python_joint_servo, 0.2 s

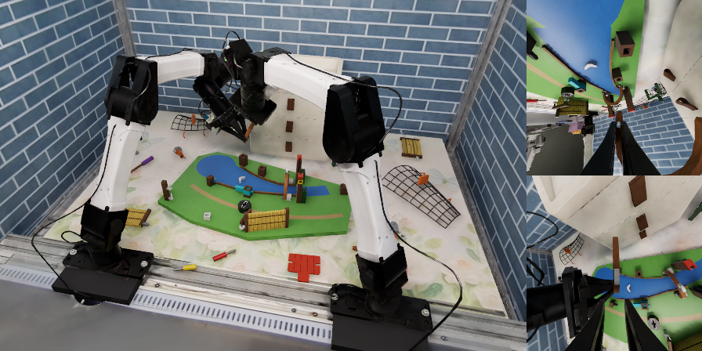R joints 50 116 115 -56 21 69, 374 44 229, 59 16 -79, -30 -87 -40, 26. L joints -17 125 113 -71 39 -80, 397 77 151, -10 -62 -78, 89 -41 21, 9. Camera -467 -153 704, 77 15 -62, 20 -98 0
right.servo_j([0.881, 2.030, 2.011, -0.974, 0.365, 1.200])
right.gripper.move(0.026)
left.servo_j([-0.302, 2.189, 1.970, -1.243, 0.677, -1.401])
left.gripper.move(0.009)

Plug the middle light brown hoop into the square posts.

right.servo_j([0.878, 2.032, 2.008, -0.972, 0.361, 1.196])
left.gripper.move(0.000)
